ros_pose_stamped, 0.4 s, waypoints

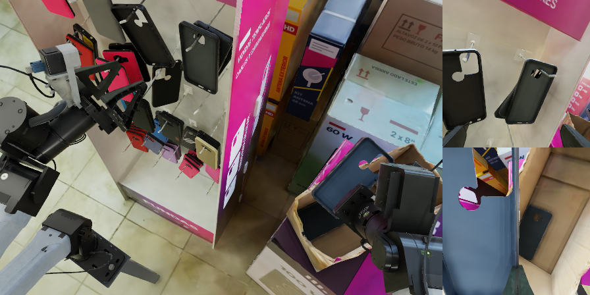R 344 -150 207, 48 19 -86, -12 -95 -28, 2. L 277 296 352, 97 -23 10, -25 -92 31, 91. Camera 65 -33 809, 37 24 -90, 54 -84 0
right_pose: {position: {x: 0.3444, y: -0.1504, z: 0.2069}, orientation: {x: -0.959, y: 0.091, z: -0.240, w: 0.122}}
right_gripper: {position: 0.0020}
left_pose: {position: {x: 0.2766, y: 0.2959, z: 0.3516}, orientation: {x: 0.671, y: 0.026, z: 0.713, w: 0.200}}
left_gripper: {position: 0.0912}

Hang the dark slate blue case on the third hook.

right_pose: {position: {x: 0.3267, y: -0.1250, z: 0.2351}, orientation: {x: -0.914, y: -0.047, z: -0.331, w: 0.231}}
right_gripper: {position: 0.0000}
left_pose: {position: {x: 0.2731, y: 0.2416, z: 0.3363}, orientation: {x: 0.670, y: -0.122, z: 0.669, w: 0.298}}
left_gripper: {position: 0.0920}
